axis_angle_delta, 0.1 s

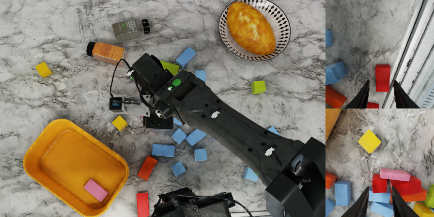R 320 19 53, 6 28 -96, 100 -6 4, 39. L 82 -55 38, 5 -18 -98, -97 -24 0, 43. Camera 152 -3 749, 25 -1 -97, -6 -100 0

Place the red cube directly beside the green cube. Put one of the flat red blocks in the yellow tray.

right position: -0.1 -0.1 -1.6; rotation: -0.78 0.63 0.00 2.0; gripper: 3.8
left position: -0.2 0.1 -1.4; rotation: 0.92 0.34 0.20 2.4; gripper: 4.6
